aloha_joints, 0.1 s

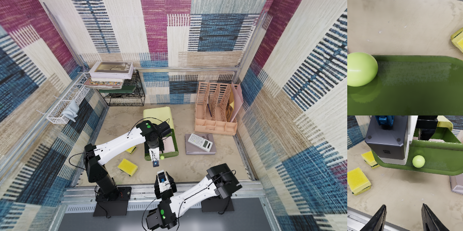R joints 112 98 66 -71 69 102, 51 4 177, 90 28 -35, 30 -95 1, 46. L joints -55 100 96 -84 -6 116, 198 48 183, 8 2 -100, -15 99 1, 63. Camera -123 -54 893, 63 -2 -77, -3 -100 0
[-0.969, 1.746, 1.681, -1.464, -0.101, 2.022, 0.69, 1.950, 1.713, 1.158, -1.231, 1.213, 1.782, 0.51]

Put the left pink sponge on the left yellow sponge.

[-0.970, 1.747, 1.681, -1.463, -0.103, 2.022, 0.60, 1.950, 1.713, 1.158, -1.231, 1.213, 1.782, 0.51]
